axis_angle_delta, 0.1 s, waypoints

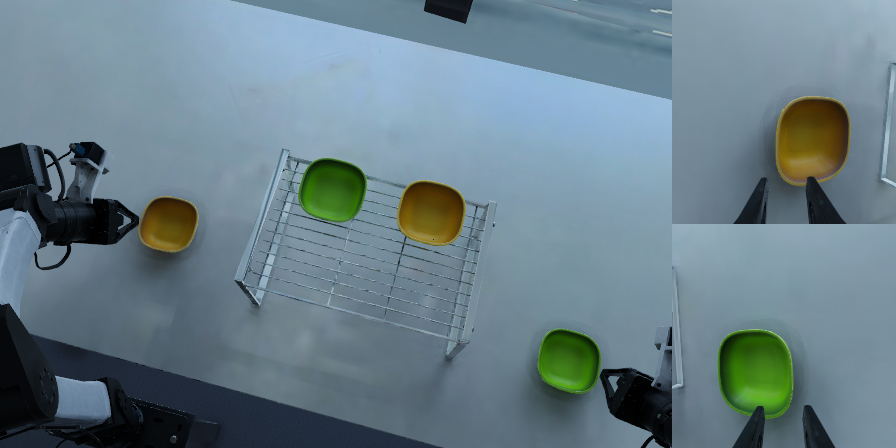R 242 -391 83, 43 29 -85, -7 -93 -36, 29. L 297 391 82, 39 -32 -86, 6 -93 37, 29. Camera 59 -15 1057, 31 8 -95, 25 -97 0

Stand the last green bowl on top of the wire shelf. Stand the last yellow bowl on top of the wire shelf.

right position: -0.4 -0.3 -0.8; rotation: 1.00 -0.04 0.03 2.6; gripper: 3.0
left position: 0.0 0.5 -0.6; rotation: -0.38 -0.79 -0.47 2.4; gripper: 3.0
